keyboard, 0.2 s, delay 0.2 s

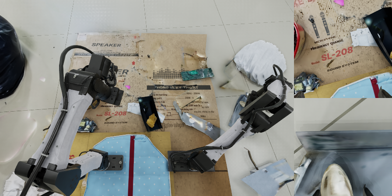R 582 822 305, 3 100 -6, -51 -4 -86, 45. L -162 586 265, 5 96 26, 96 2 -29, 82. Camera 834, -1 92 40, 100 1 0

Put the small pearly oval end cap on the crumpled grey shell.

R> d4 r19 w5 i1 l1 L> d35 f29 s9 k3 e8 j4 x11
